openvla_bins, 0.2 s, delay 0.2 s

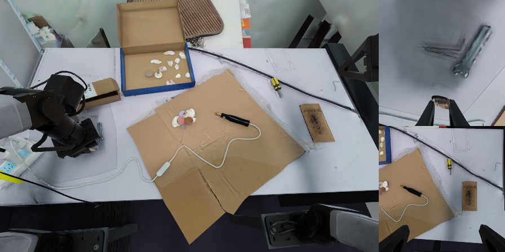R 333 -108 337, -8 -4 100, 100 -6 8, 92. L -290 64 541, -2 41 91, 82 -51 25, 20. Camera 564, 3 -43 -90

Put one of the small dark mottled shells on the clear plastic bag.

128 128 128 128 128 128 255 128 128 128 129 129 128 91
